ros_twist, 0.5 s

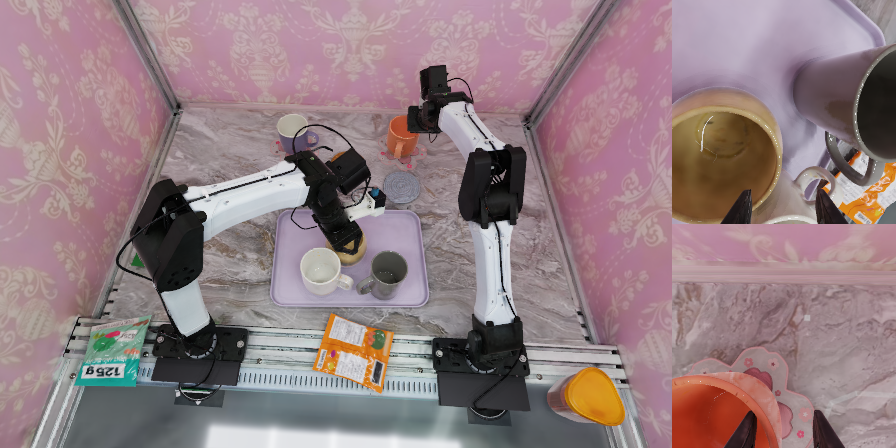R 608 -205 96, 59 -1 -80, 1 -100 2, 34. L 203 -9 129, -11 -34 -93, -83 -48 28, 39. Camera -151 -1 841, 49 3 -87, 5 -100 0

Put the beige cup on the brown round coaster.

right_twist: {linear: {x: -0.031, y: -0.002, z: 0.072}, angular: {x: 0.01, y: 0.00, z: -0.01}}
right_gripper: {position: 0.035}
left_twist: {linear: {x: 0.007, y: -0.031, z: -0.059}, angular: {x: 0.00, y: 0.00, z: 0.00}}
left_gripper: {position: 0.040}
